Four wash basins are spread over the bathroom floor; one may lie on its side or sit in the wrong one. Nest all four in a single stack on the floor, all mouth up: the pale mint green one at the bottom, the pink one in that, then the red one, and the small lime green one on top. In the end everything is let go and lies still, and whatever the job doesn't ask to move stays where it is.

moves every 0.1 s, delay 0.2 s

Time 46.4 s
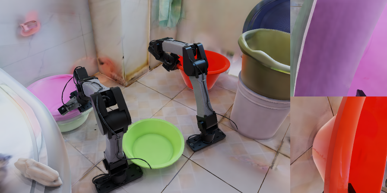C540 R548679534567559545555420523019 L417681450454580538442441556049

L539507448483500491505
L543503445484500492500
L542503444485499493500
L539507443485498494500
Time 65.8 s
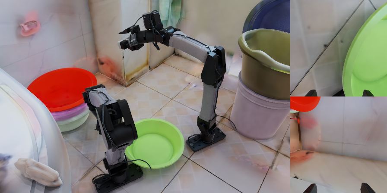C540 R471622503414526544479404517057 L468693417536593507593464500058

R497510499498496498500 L509499485492500495500
R497510499498497498500 L508499488494500496500
R497509498498497499500 L506500491496500497500
R498505496499496499500 L504500495
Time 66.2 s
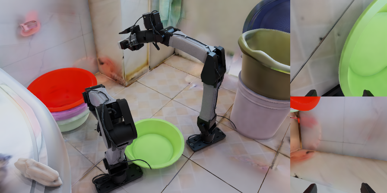C540 R471623504415527545479404518057 L470693414539592501592461502058

R498502495499497500500 L503500498
R499502496 L502501499
R499502498
R500502498
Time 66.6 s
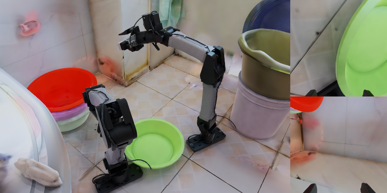C540 R471624503414528542478404519057 L470693413540592499592460503058

R500502499
R500502499
R500502500
R500502500
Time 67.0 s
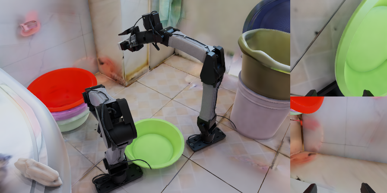C540 R470624503414528542478404519057 L471693413541591499591459503058

hold
hold
hold
hold
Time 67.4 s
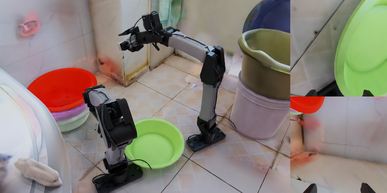C540 R470624503414529542478404519057 L471693412541591498591459503058

hold
L504510501
L509521501
L511527503
L508527508503497501500
L503520513505496502500
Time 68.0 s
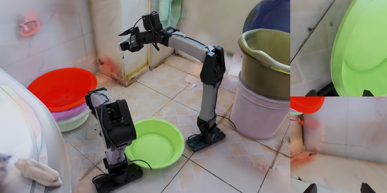C540 R470624503414529542478404519057 L475699409542590494591458501058

L500514514505496502500
L498508514505496502500
L498505512504497502500
L498504510504497501500
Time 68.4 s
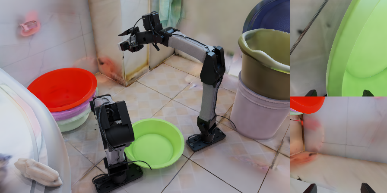C540 R470624503414529542478404519057 L476704410542591495591458502058

L498503508503497501500
L498503507503497501460
L498502507503498501460
L497500508503498501462
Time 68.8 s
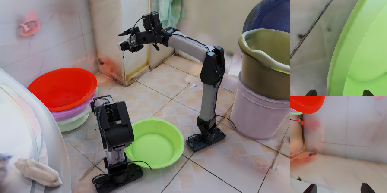C540 R470624503414529542478404519057 L477705411542591496591458502039

L497499508502498501482
L496498507502498501485
L496497507502498501485
L497495507502498501485
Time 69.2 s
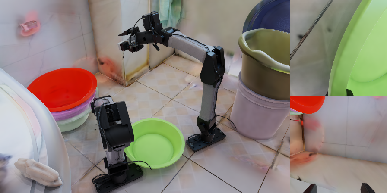C540 R470624503414529542478404519057 L477705411542591497591458502017

L498494507502498500490
L496488509503495499490
L495482510504492498490
L491472513505487498490
L488464515505483497490
L486455515506478496490
L484450514505475495490
L484447513505474494490
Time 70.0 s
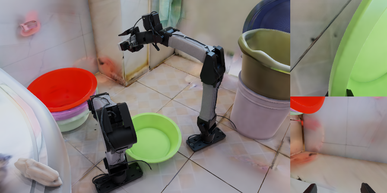C540 R470624503414529542478404519057 L472698415540591507591459511017

L484446513505473494490
L485447513505473493490
L485447513506473494490
L484447513507472494490
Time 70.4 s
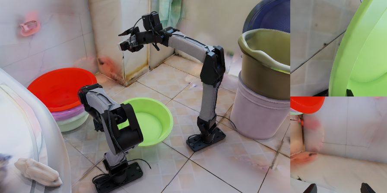C540 R470624503414529542478404519057 L465684419537590522585457531017

L483447513507472494490
L481447514507471494490
L480448516508472494490
L478451516507472494490
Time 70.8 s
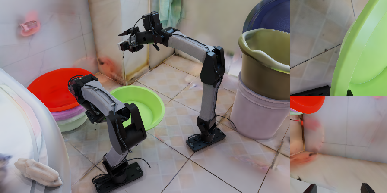C540 R470624503414529542478404519057 L458670422531588536574454549016

L475454517507472494490
L471458519506471494490
L468461519506471494490
L463465520505471494490
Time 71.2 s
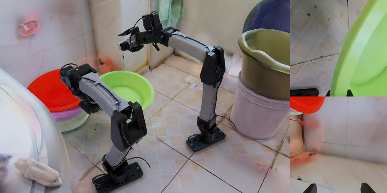C540 R470624503414529542478404519057 L451657425522586547558450564016

L459469520504470495490
L456474521503470496490
L453477520503470497490
L449481521502469499490
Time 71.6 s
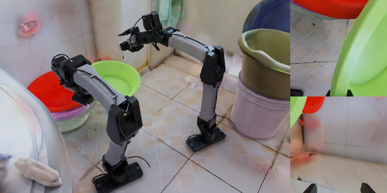C540 R470624503414529542478404519057 L443650430515585551536447577016

L445482522503469500490
L443485524502469502490
L442486524503469504490
L451486520504476506490
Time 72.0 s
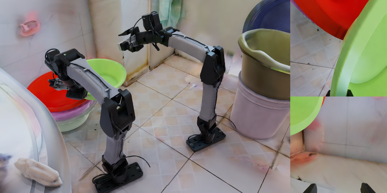C540 R470624503414529542478404519057 L433648434509587549510450586016

L455489519504478507490
L459490519504480507490
L458490520504481508490
L461490520504484509490
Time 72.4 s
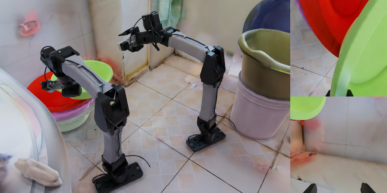C540 R470624503414529542478404519057 L426650436502589546491455589016

L464491518503486509490
L468492517503487509490
L469493515503488509490
L469495515502489509490
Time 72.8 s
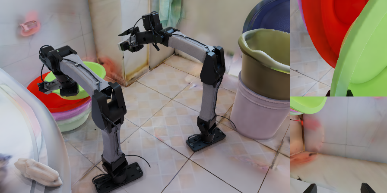C540 R470624503414529542478404519057 L422651439498590544481456588016

L469496514502489509490
L469498514501489509490
L471496513502491510490
L473494511502492510490
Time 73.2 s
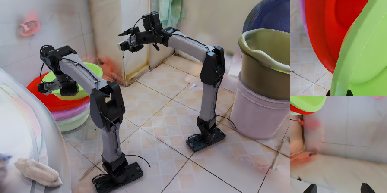C540 R470624503414529542478404519057 L420652440496590542474458587016

L475493511503494510490
L476493510503495509490
L476493510503496509490
L476493510503496509490
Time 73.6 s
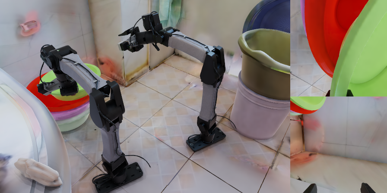C540 R470624503414529542478404519057 L419653440494591542472458587016

L478493510503497509490
L483492509503497508490
L489490508504499506490
L494490507505500504490
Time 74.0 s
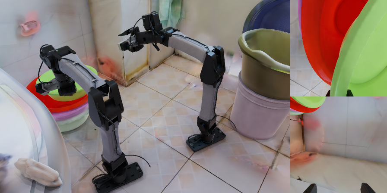C540 R470624503414529542478404519057 L415654441488591540471459587016

L497492505504501502490
L500496503
L501498501
hold
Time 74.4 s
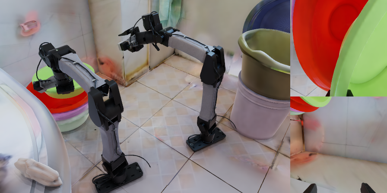C540 R470624503414529542478404519057 L413652443484589542473455585016

hold
hold
L502499500
hold
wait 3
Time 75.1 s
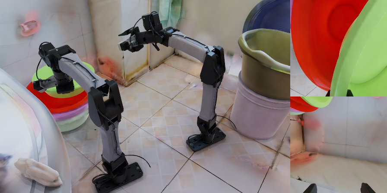C540 R470624503414529542478404519057 L413651443485589543473455585016

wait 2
L499507500499497500490
L497514500498494500490
L494527501495488499490
L493538500493484499490
